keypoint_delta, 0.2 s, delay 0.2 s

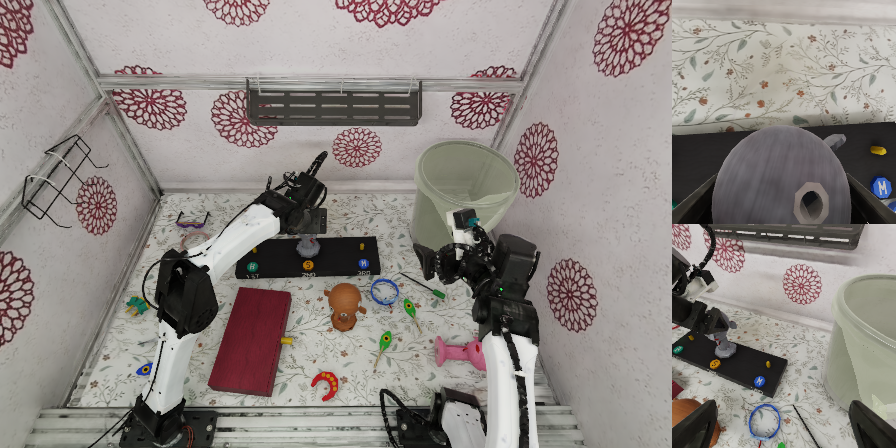R 222 577 434, -38 33 87, 92 0 40, 95. L -80 727 607, 8 82 56, 100 -7 -4, 83. Camera 887, 1 77 64, 100 -1 0

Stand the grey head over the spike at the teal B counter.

R499499498505498503497497499 L445440496516497480546494521
